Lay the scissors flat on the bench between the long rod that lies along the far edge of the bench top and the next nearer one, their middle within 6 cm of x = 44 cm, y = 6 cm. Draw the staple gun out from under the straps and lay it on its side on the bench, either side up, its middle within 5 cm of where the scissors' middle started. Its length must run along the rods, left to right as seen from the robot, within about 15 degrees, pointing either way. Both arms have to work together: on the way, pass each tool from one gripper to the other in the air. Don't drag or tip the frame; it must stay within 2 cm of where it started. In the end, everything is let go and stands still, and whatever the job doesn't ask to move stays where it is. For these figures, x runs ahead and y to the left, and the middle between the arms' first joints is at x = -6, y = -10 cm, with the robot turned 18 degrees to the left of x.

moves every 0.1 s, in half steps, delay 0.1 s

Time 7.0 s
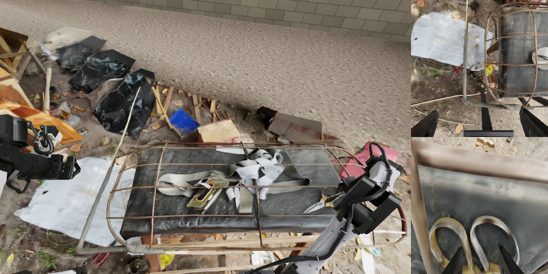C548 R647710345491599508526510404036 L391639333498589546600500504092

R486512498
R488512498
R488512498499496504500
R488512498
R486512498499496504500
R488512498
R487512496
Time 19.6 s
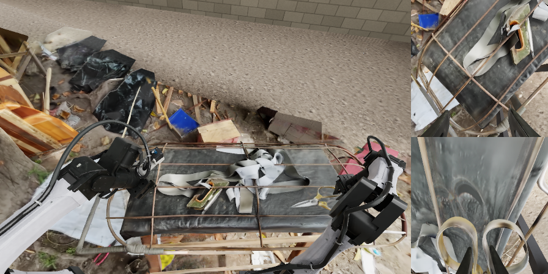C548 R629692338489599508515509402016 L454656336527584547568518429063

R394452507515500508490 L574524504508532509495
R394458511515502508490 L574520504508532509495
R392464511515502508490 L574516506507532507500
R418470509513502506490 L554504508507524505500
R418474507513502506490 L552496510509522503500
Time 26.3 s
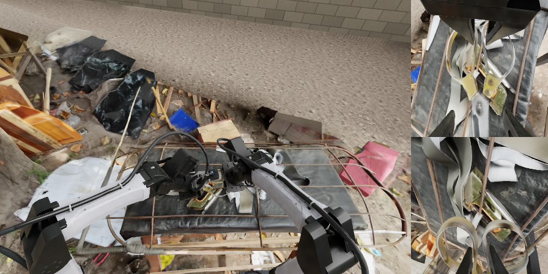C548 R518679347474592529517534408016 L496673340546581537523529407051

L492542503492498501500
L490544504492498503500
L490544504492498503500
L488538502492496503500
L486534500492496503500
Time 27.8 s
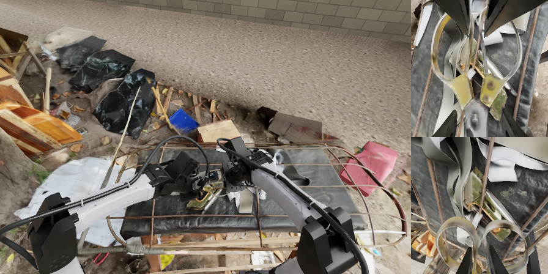C548 R518679347474592529517534408016 L496680341545583534524525406047

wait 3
L500496500
L500496500
L500496500
L500496500
L500496500502500500460
L500496500502500500460
L502496498500500500472
L502496498500500500472
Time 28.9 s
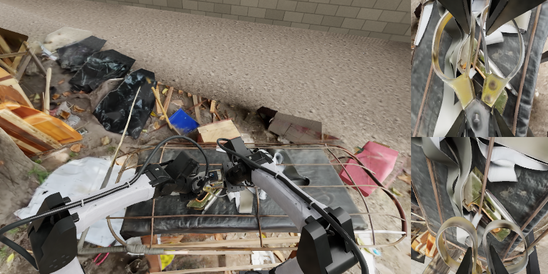C548 R518679347474592529517534408016 L495680341545583534524526406029

L502496498500500500472
L502496498
L502496500
L502496500
L502496500
L502496500
L502496500
L500496500
L500496500
L500496502
L500496502
L502496500
L502496500
L500496502
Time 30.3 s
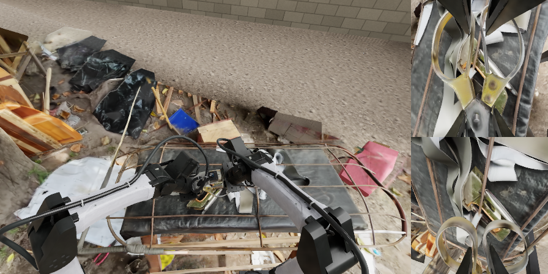C548 R518679347474592529517534408016 L495680341545583534524526406029

R502500500500500500523 L500496502
R502500500500500500523 L502496502
R504496497500500498519 L502496502
R507496493 L507492507
R511484490 L506492509
R514474486 L504494514
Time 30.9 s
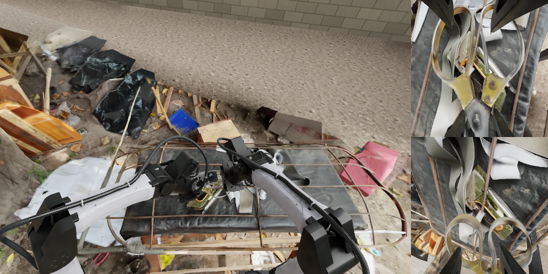C548 R518678347473591530516535408039 L494681341543584533524524406029

R522458486 L495500533504506497490
R531448489501500496500 L488506553504508497490
R539454494503500491500 L482514574503510495490
R551462500502500489500 L479524584502512498490
R553474500502498488500 L482528576500516498490
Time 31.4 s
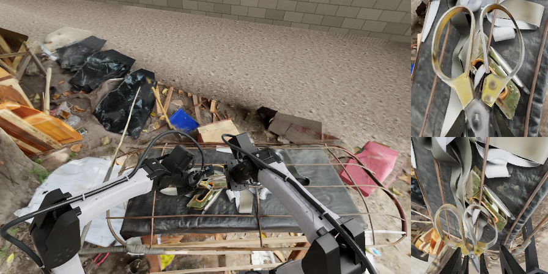C548 R521671344474592530515534407039 L491681349545582534525525407029

R559480503503498483500 L484526574501518496490
R563480504503498481500 L484524574501520496490
R570480505505500479500 L484522578501520496490
R554486506503498483500 L494516552501518496490
R555488503503498481500 L492522548499518496490
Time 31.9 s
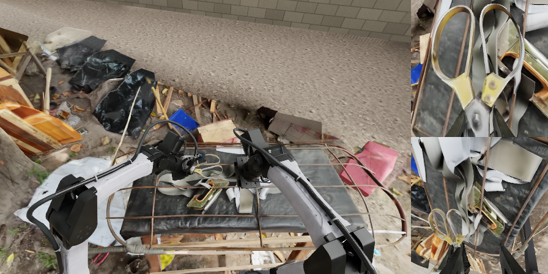C548 R530667344480593531514534407039 L486685366547582533521526406029

R561486502503498479500 L491524554497520496490
R571484503502500477500 L483528572497520494490
R555484503503498481500 L484526551497516496490
R549486502501498484500 L484526551499516496490
R551490500501498482500 L489522555499518494490
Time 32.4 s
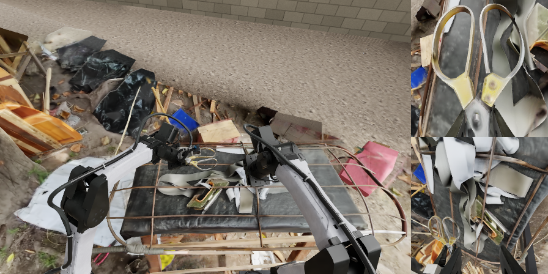C548 R538664345486593533514535407039 L481689378549582530517525405029

R551490500501500482500 L491522558499518492490
R540492500499498484500 L480528564499518492490
R528494499500496488500 L479530560497516494490
R524496498498496490500 L490526548499516494490
R520498497498496490500 L494524537499516492490
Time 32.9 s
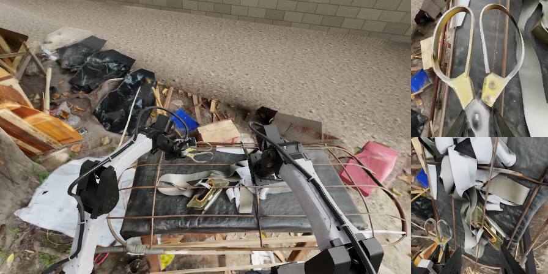C548 R543663345490593534515535408039 L477692391551581527512525404029

R520498497498498490500 L499522529499516492490
R518498497498498490500 L498520527499514492490
R516498499499498492500 L497522521497512492490
R510500500 L496524515497512492490
R506502501 L498526511497510494490
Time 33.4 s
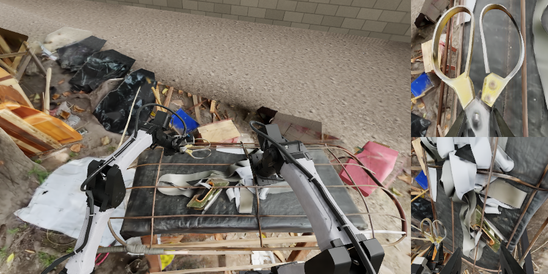C548 R545662345493594534517535408039 L475694398553581526508526404029

L499528508497510494490
L499528508495510495490
L499530506495508493490
L497528507497508492490
L498524502497508492490
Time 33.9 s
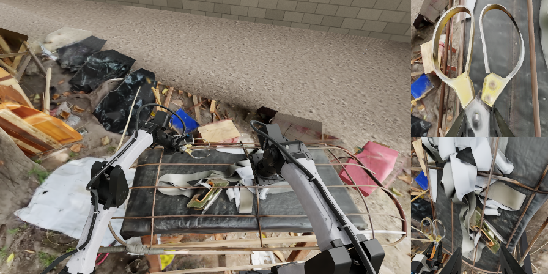C548 R545662345493594534518535408039 L474696400553581525507525404029

L502520502497508494490
L504520499497506494490
L504518499495506495490
L503518495495506495490
L503518495495506495490
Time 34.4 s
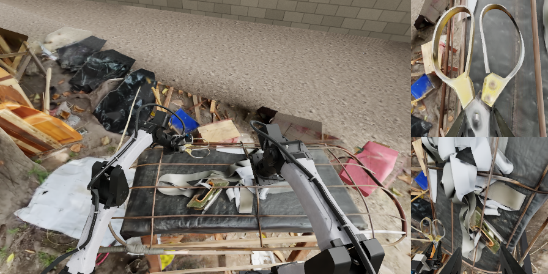C548 R545662345494594534518534408039 L474697401554580525506526404029

L501518496495506495490
L499516496495504497490
L500510498
hold
L502492500
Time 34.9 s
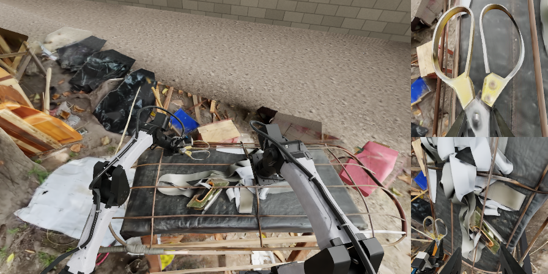C548 R545663345494594534518534408039 L474700400556580522504523403029

L502490502
L500494500
hold
hold
hold
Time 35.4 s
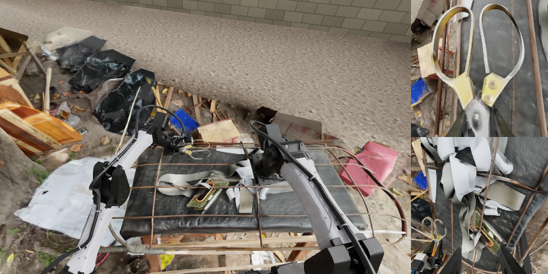C548 R545663345494594534518534408039 L474699401557579522504524403029

L499516496496500501490
L501526492494500499490
L501528492492500499490
L500536488490500500490
L500536488490498502490
L500538488490498502490
L498536488492498501490
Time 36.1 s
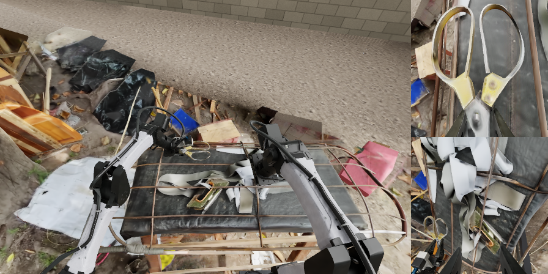C548 R545663345494594534518534408039 L475701400557580520504522403029

L500534488492498501490
L500534486492498501490
L500524488
L500518488
L500506488
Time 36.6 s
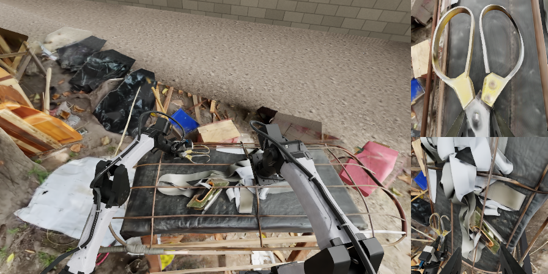C548 R545663345494594534518534408039 L474707399557580519504520402029

L500496490
L500494490
L500494490
L500494490
L500494490
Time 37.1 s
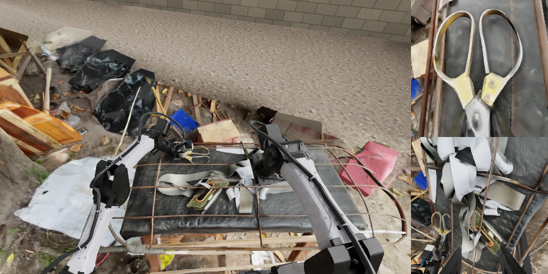C548 R545663345494594534518534408039 L474708399557580519504521402029

L500494490
L503494493
L501494494
L501492494
L499494494
L499494496
L499494496
L499494496
L497494496
L497494496
L499494496
L499494496
L499492496498496498514
L497492496496496499509
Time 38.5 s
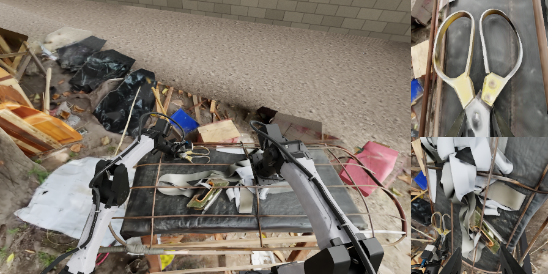C548 R545663345493594534518534408039 L474708399557580519504521402029

L497492496496498501507
L501496508506502501500
L496490513510504500500
L492486511510504500500
L480472501507504503500
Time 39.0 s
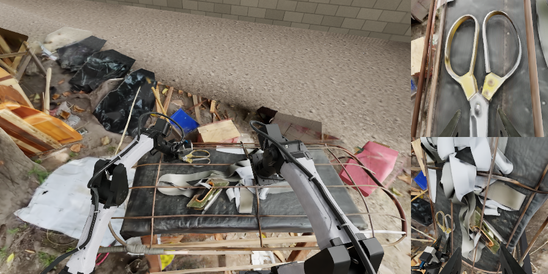C548 R545663345493594534518534408039 L474707397557580517507516401038

L467460497507504503500
L452444490505502503500
L439434486
L451438469501494506500
L471448456499488508500
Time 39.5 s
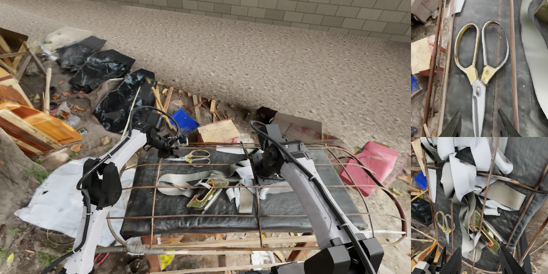C548 R545663345493594534518534408039 L468695394557580518508516402038

L503472441492480511507
L523492440490472514508
L533512444488474514505
L539522443484470517506
L534522446485466519505
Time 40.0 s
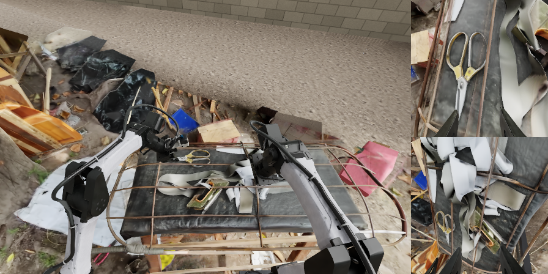C548 R545663345493594534518534408039 L471685381552583520519512403046

L530520449487464518500
L534516448489462518505
L534514448489460518505
L531518451491462518500
L530522449489462518500
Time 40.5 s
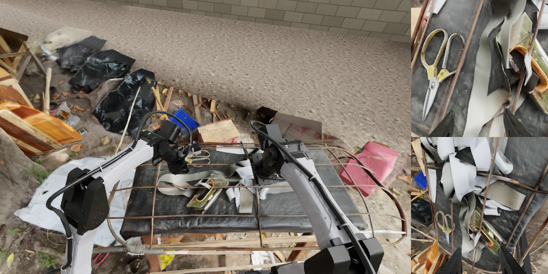C548 R545663345493594534518534408039 L482685368542588521536505407053

L530526445487460520500
L526528447489462520500
L530526449491460518500
L530524449491460518500
L522522462493466517500
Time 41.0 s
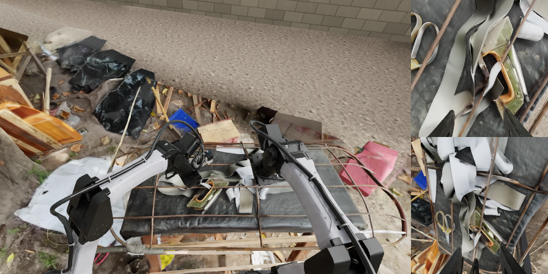C548 R545663345493594534518534408039 L491687353530593519554499416053

L524518472496468515500
L524516484500472512500
L522526484498474514500
L517532493498482514500
L516538497500484514500
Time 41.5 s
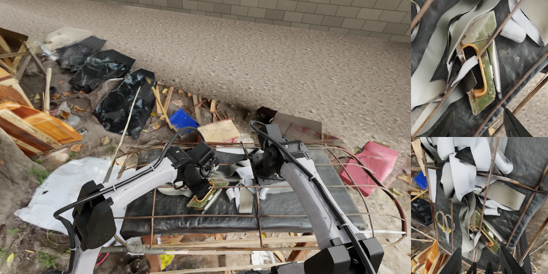C548 R545663345493594534518534408039 L497685343524595517567497426053

L510544500499486516500
L510546498499488516500
L512544500500492514500
L510542500500492514500
L508542501501492516500
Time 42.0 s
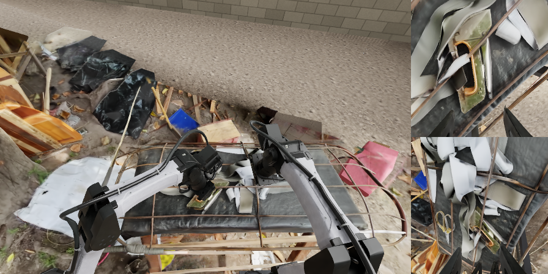C548 R545663345493594534518534408039 L499685340521596517573496432053

L511542502501494516500
L509542505502496514500
L506542509502498514500
L500542512502498514500
L500542514504500514500
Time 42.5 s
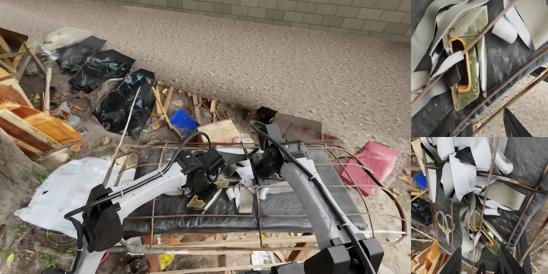C548 R545663345493594534518534408039 L501685338519597516576496435053

L498542514504500514500
L498542514504502514500
L500536512502502512500
L501522508501502508500
L501506504
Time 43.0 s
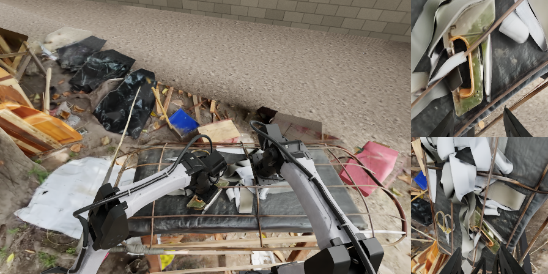C548 R545663345493594534518534408039 L501690339514598517576500436053

hold
hold
hold
hold
L507524503500502498500
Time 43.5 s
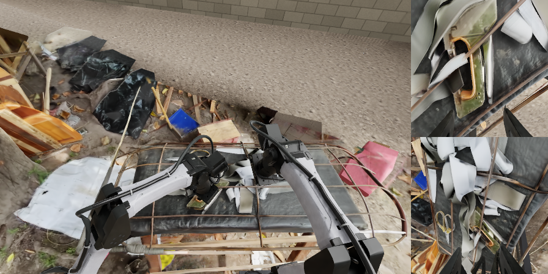C548 R545663345493594534518534408039 L501691339513598517576501435053

L513550506
L509552503
L499572494493502507500
L499576496493502507500
L499566496495502505500
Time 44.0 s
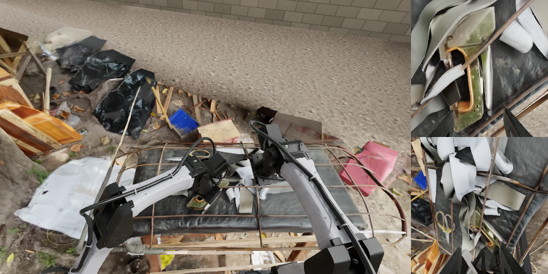C548 R545663345493594534518534408039 L504695342516597520575501434053

L495564493495502505500
L495556493495502505500
L495552493495502505500
L492548491495500505500
L490546489495500505500
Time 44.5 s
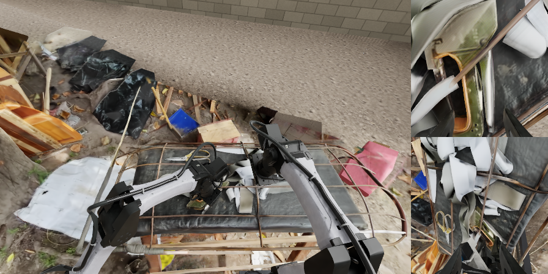C548 R545663345493594534518534408039 L505702343516597519575501433053

L490544489495500505500
L491546491495500505500
L491548491495500505500
L490546489495500505500
L490538489495500505500
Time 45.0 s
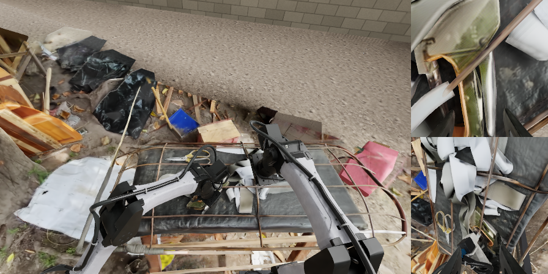C548 R545663345493594534518534408039 L505706343516597519575501433053

L490532489495500505500
L490528489494500503500
L490528489494500503500
L490528489494500503500
L490526489494500503500
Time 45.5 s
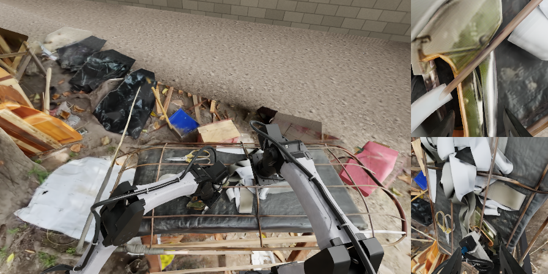C548 R545663345493594534518534408039 L505708342515597519574501433053

L492520491
L495512495
L498508498
hold
hold
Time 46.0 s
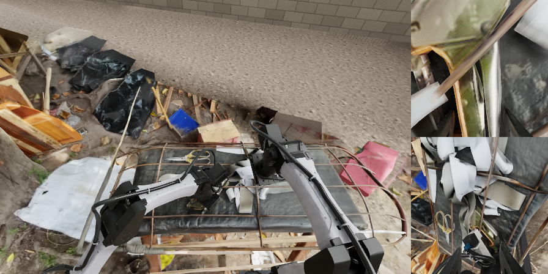C548 R545663345493594533518534408039 L504710341514597518574502433053

hold
hold
L500502500500500500460
L500502500500500500460
L498500500500498500465
L498500500500498502467
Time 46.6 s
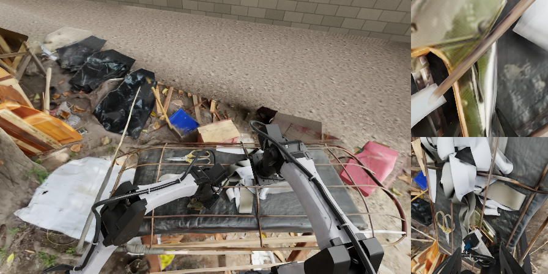C548 R545663345493594533518534408039 L504710341514597518574501433034

L498500500500498502467
L498500500500498502467
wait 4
L500488502500502500490
L503474506
L505468507
L506464509502506498490
L508466511503506495490
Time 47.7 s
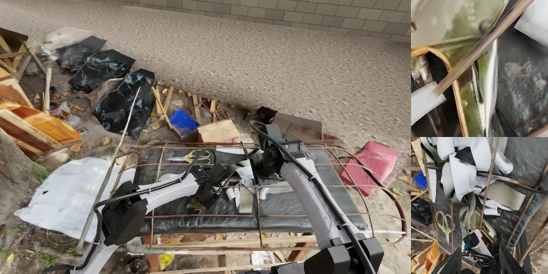C548 R545663345493594533518534408039 L503710341512598516574502433034

L512466510505506495490
L512466510507506493490
L512466512507506493490
L510468511505506495490
L509468509505506495490
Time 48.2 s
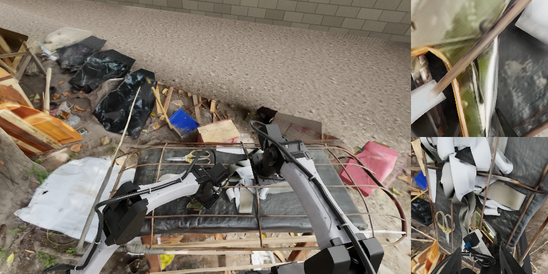C548 R545663345493594533518534408039 L503710341511598515574502433034

L512468510507506493490
L512470512507504493490
L512470510507502493490
L512470512507500493490
L510472513507498493490
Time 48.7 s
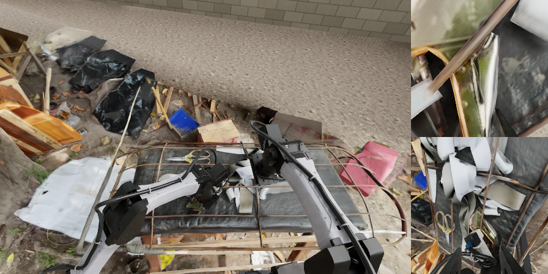C548 R545663345493594533518534408039 L503710340511598514572502431034

L510472511507498493490
L508474511507498493490
L508474511505498495490
L508476509505498495490
L505478507505498495490
L501484504
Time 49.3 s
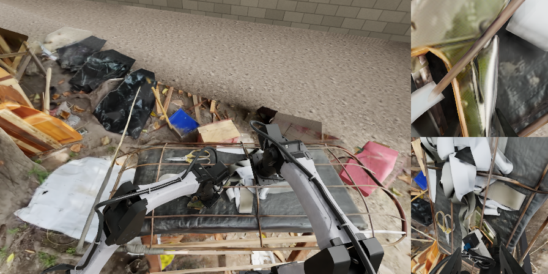C548 R545663345493594533518534408039 L504709341513598515572501431034

L501484504
L500486502
L500486502
L500486502
L498488502
L498492500
L498492500
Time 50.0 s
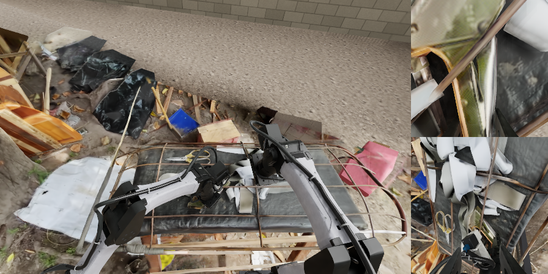C548 R545663345493594533518534408039 L504708341513598515572501431034

L498492500
L498492502
L498492502
L498492502
L498492502
L498492502
L500492502
L500494502
L500496500498500500490
L500500500
L500504498496500501490
L502506498494500499490
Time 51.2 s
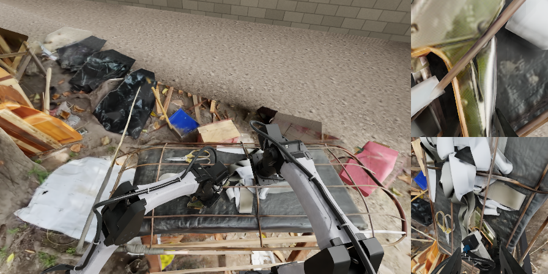C548 R545663345493594533518534408039 L504708341513598515573501431034

L499508492494502499490
L498508488492502499490
L495508481491502497490
L492508475491500497490
L492508473489502498490
L498506472489502498490
L499506470491502495490
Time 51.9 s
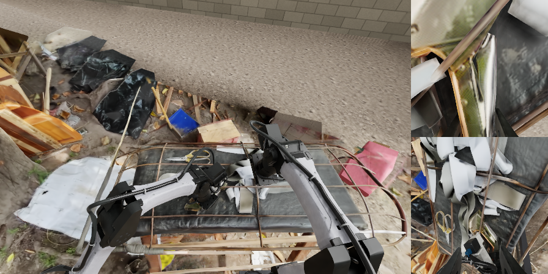C548 R545663345493594533518534408039 L501707339512598514573501432034

L501506465491502495490
L500508464491502497490
L502508461491502497490
L503508455491502495490
L504508451491504495490
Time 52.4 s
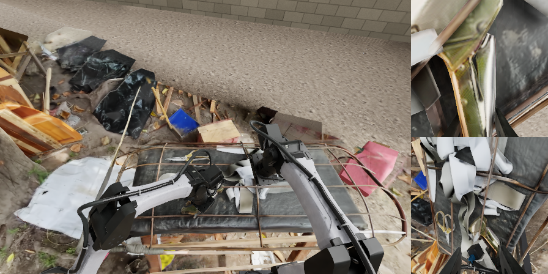C548 R545663345493594533518534408039 L498706335512598513574500433034

L508506446489504498490
L513506441488504498490
L514504437488504498490
L515504431484506499490
L515498427482506499490
